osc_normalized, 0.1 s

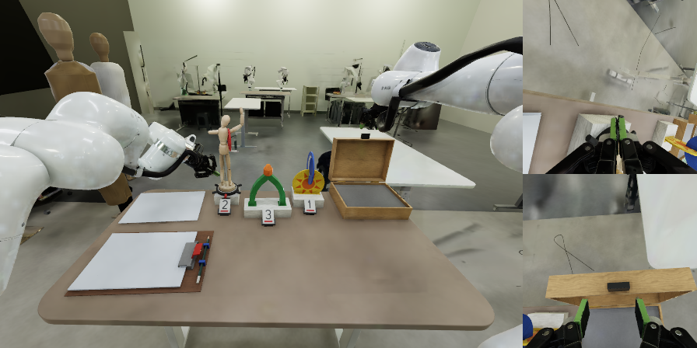R 803 -446 323, 58 1 -81, -2 -100 -3, 58. L 785 217 94, 35 -61 -71, 35 -61 71, 0. Camera -87 5 555, 89 0 -46, 1 -100 1

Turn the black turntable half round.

[0.006, -0.018, 0.003, -0.002, 0.004, 0.008, -0.40, 0.000, 0.000, 0.000, 0.000, 0.000, 0.000, 1.00]
